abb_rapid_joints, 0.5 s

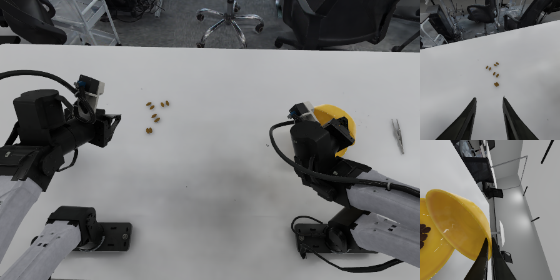R joints 37 58 15 8 75 -44, 256 -322 168, 75 -64 -14, -4 -26 96, 4. L joints -2 42 33 -28 15 11, 262 257 184, 76 -28 -59, -35 -94 0, 40. Camera -81 2 715, 46 1 -89, 1 -100 -1
T_ROB_R: MoveAbsJ [37.1,57.8,15.2,8.3,75.3,-43.6], vmax, fine, tool0;
T_ROB_R: g_MoveTo 3.6;
T_ROB_L: MoveAbsJ [-2.4,42.5,32.6,-28.0,14.8,11.0], vmax, fine, tool0;
T_ROB_L: g_MoveTo 39.8;

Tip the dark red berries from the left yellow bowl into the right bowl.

T_ROB_R: MoveAbsJ [37.0,55.3,19.3,-1.0,74.5,-40.7], vmax, fine, tool0;
T_ROB_R: g_MoveTo 0.0;
T_ROB_L: MoveAbsJ [-4.8,43.0,31.5,-24.7,13.7,10.7], vmax, fine, tool0;
